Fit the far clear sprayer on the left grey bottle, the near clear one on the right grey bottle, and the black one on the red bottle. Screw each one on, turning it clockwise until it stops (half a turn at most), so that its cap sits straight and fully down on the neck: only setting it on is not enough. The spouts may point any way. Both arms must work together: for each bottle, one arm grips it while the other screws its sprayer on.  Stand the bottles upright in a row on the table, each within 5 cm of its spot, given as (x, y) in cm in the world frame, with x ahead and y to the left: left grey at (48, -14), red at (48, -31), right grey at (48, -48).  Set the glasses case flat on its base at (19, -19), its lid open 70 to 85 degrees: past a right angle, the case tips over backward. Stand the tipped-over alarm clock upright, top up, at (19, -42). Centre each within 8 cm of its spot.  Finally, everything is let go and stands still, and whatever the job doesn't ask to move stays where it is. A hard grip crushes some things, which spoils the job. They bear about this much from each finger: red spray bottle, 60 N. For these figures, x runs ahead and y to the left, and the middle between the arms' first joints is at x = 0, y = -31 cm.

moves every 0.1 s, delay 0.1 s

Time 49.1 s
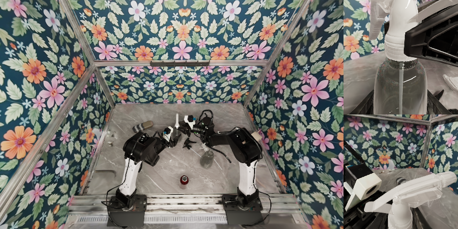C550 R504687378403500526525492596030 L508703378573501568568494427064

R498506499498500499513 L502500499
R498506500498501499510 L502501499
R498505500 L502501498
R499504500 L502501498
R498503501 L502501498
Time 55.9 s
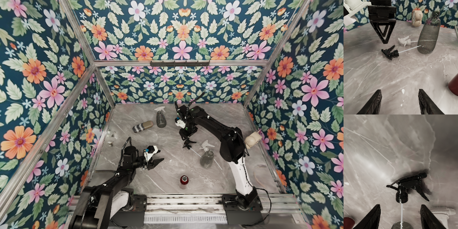C550 R521707368492600500575506566054 L484699334589529535538496408053

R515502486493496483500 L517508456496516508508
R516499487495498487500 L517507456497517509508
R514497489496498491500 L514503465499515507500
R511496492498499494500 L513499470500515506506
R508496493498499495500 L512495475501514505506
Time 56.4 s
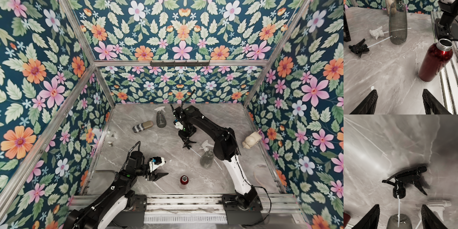C550 R523709366505600494573501568055 L490702317590540515519495402064

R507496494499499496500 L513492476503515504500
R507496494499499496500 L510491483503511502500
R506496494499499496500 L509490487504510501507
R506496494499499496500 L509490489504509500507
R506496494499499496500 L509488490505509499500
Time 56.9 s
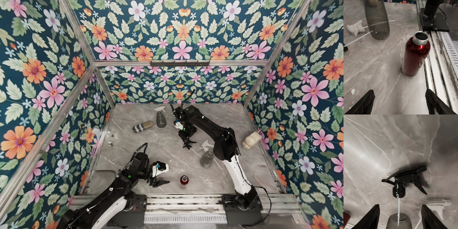C550 R523709366505600494573500568055 L493704308588547502506493400073

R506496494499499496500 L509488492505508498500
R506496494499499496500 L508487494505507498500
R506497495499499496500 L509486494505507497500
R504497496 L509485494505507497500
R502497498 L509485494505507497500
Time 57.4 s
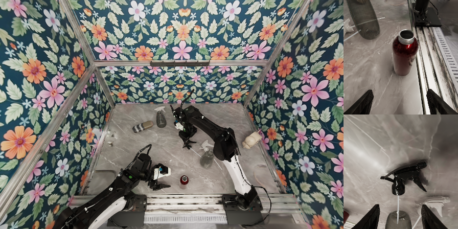C550 R524709364508599493573499569055 L495704303586551495498494400074

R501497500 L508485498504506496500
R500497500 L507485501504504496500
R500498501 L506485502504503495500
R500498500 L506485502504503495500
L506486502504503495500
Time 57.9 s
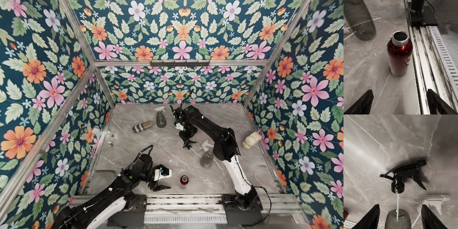C550 R525709364509599493573498569055 L495704302586551493496495400074

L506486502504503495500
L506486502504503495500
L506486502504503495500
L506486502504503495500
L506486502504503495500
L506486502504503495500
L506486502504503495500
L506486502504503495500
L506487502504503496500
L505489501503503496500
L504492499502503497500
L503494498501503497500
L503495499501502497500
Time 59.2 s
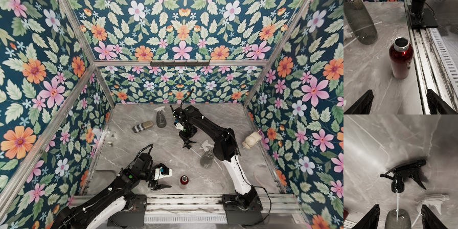C550 R525708364509599493572498569055 L496702303586550494495498400074

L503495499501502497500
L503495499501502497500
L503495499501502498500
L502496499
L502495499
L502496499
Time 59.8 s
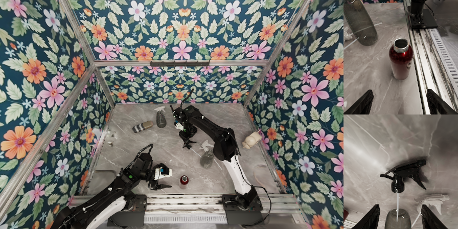C550 R525708364509599493572498569055 L496701303587549494494498400074

L502496499
R499510501498500499496 L502496499
R497522501496500497500 L502496498
R497531500494500496494 L514503496
R498541497492500494500 L525510494
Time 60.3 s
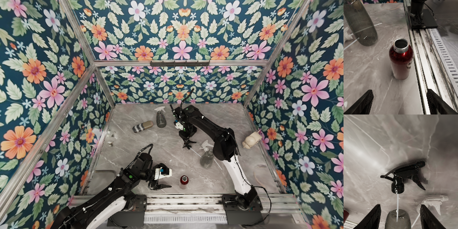C550 R524709365509599494572498569051 L496701303587549494493499400074

R501541495492500494500 L532516496
R502535495493500495500 L531520502499495498500
R502529496496500497500 L528513508501493497500
R503528497497500498500 L527506510503493495500
R503531496497500498500 L525502511504494494500
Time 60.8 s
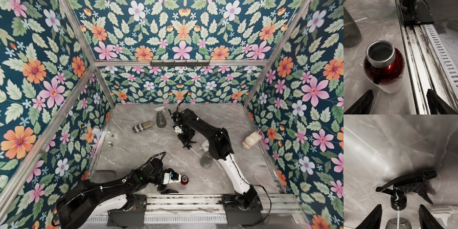C550 R524719364514598487572499569049 L507710298584553487487495401074

R503531497 L523503509503494494500
R501522499 L515498508502495495500
R501515500 L509492507502496495500
R500510501500500500492 L505490507502496495492
R501510500499500500492 L503493505501497496492
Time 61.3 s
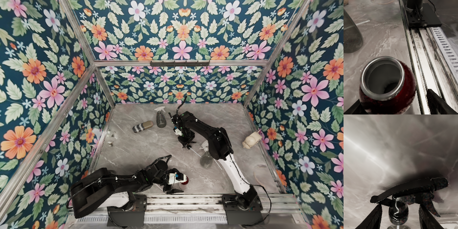C550 R524724363515598486572499569047 L513712299585551490490497401073

R501510499499500500484 L502494504501497497484
R502510499499500499484 L502495503500498498484
R502510498499500499484 L501496503500498498484
R502509498499500499484 L501497502500498498484
R502510498499500500485 L501497502500498498484
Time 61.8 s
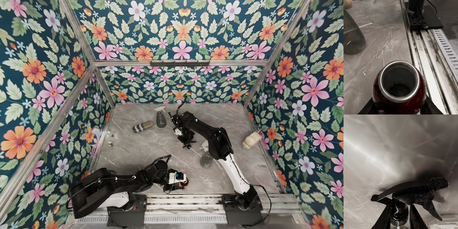C550 R524724364515598486572499569022 L513711300586550491491498400049

R502510498499500500487 L501497502500498498484
R502510498499500500488 L501497502500498498492
R502509499498500499492 L501496502500498498492
R502509498498500499492 L501497501500499498492
R502496497498500499492 L500490500
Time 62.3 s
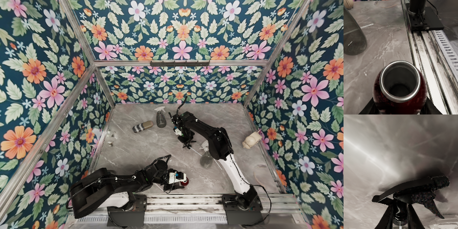C550 R524724363514598487572499569019 L513711301587549492492498400048

R503482496 L500483500
R504469495500500501490 L500477499
R504460495502500502490 L500476499
R505467494 L498488498497500503490
R504474495 L496499497496500505490
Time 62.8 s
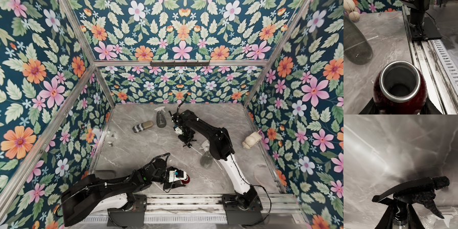C550 R525717363513598488572499569019 L514701301589544494492502400048

R503485496 L495508497496500505490
R502492497 L497506497497500504490
R502494497 L498503498
R502494497 L499502499
R501494498
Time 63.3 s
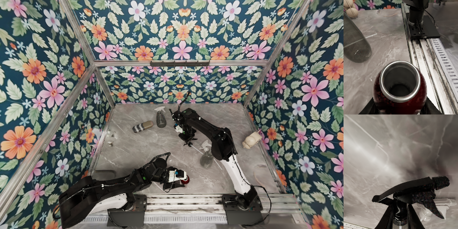C550 R525714363513598489572499569019 L513702300588547493492500400048

R501494498
R501494498
R501494498
R501494498
R501494498
R501494498
R501494498
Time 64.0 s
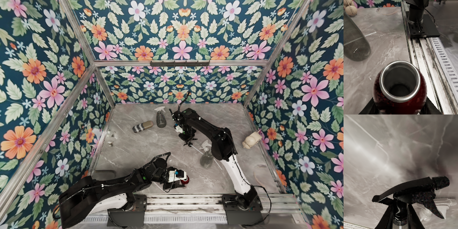C550 R525714363513598488572499569019 L513703300587548492492498400048

R501494498
R501494498
R500495499
R500495500
R499495500
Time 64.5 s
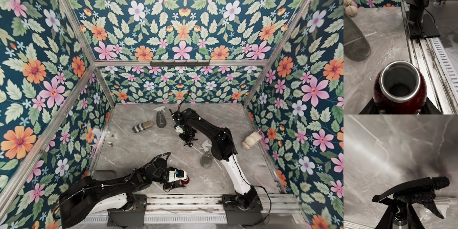C550 R526714362514598488572499569019 L513703300587549492492498400048

R499495500
R499495500
R499495500
R499495500
R499495500
R499495501
R499495500
R500497501
R499498501
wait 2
R500508500499500500490
R500517499498500500490
R501525499497500499490
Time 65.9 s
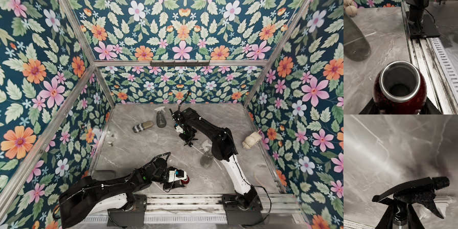C550 R526713362514598488572499569019 L513703300587549492492498400048

R501530499496501499490
R500529500497501499490
R500530500497501499490
R501531500497501499490
R501531500497501499490
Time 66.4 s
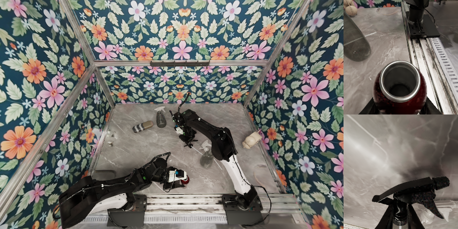C550 R526717362514598487572499569019 L513703300587549492492498400048

R500530500497501499490
R500530500497501499490
R501531499496501499490
R502530498496501498490
R502527498496501498490
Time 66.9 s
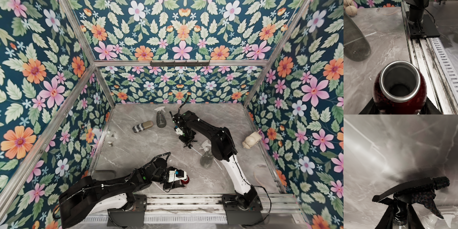C550 R526720362514598488572499569019 L513703300587549492492498400048

R502525498496501498490
R502524498496501498532
R503524497495501498532
R503523497495501498522
R503524497495501498500
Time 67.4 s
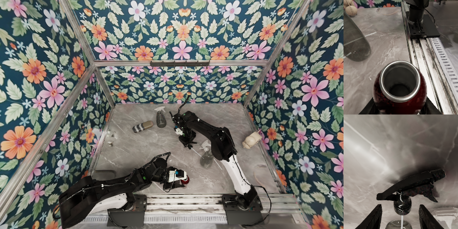C550 R525720362513598488572499569049 L513703300587549492492498400048

R503524497495501498500
R502524497495501498500
R502523497495500498500
R502523497495500498500
R503523498496501498500
R502523498496501498500
R502523498496501498500
R503523498496501498500
R502523497496501498500
R503523498496501498500
R502523498496501498500
R503523498496501498500
R503523498496501498500
R502523497496501498500
R502523497496501498500
R502523498496501498500
R503523498496501498500
R503523498496501498500
R502523498496501498500
R502523498496501498500
R503523498496501498500
R503523498496501498500
R502523497496501498500
R506525496496501498500
R511528494496501498500
R511532494496501498500
R507529497
